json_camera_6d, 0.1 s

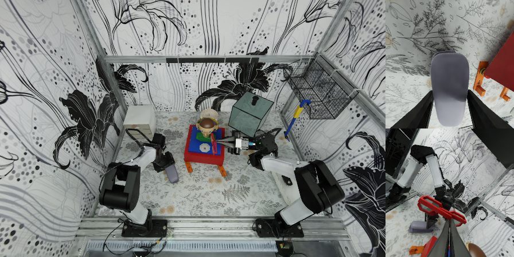R 106 54 705, -98 -7 -16, 6 -100 5, 4. L -134 206 928, 26 47 84, 88 -48 0, 55. Camera 901, -1 -63 -77
{"right": {"position": [0.106, 0.054, 0.705], "rotation": [0.167, -0.043, -0.985, 0.062, -0.997, 0.054], "gripper": 0.004}, "left": {"position": [-0.134, 0.206, 0.928], "rotation": [-0.401, -0.742, 0.537, 0.880, -0.475, 0.000], "gripper": 0.055}}

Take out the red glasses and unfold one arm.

{"right": {"position": [0.106, 0.054, 0.705], "rotation": [0.166, -0.046, -0.985, 0.061, -0.997, 0.057], "gripper": 0.000}, "left": {"position": [-0.139, 0.226, 0.937], "rotation": [-0.427, -0.695, 0.578, 0.901, -0.379, 0.209], "gripper": 0.040}}
